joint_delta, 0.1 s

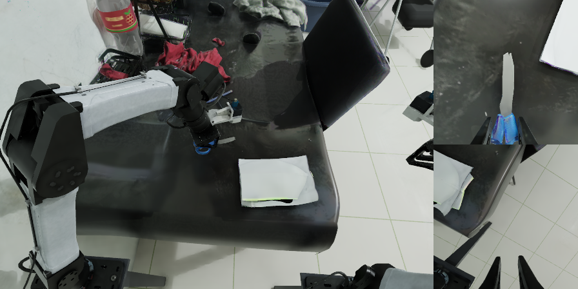R joints -34 84 78 -76 -17 -64, 258 -421 192, 27 18 -95, 52 -85 -1, 21. L joints -35 122 97 -54 11 29, 357 27 69, 6 -26 -96, -91 -42 6, 29. Camera 3 -30 615, 53 6 -84, 7 -100 -3

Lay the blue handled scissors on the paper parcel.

R500500500500500500501 L404494542505485466471
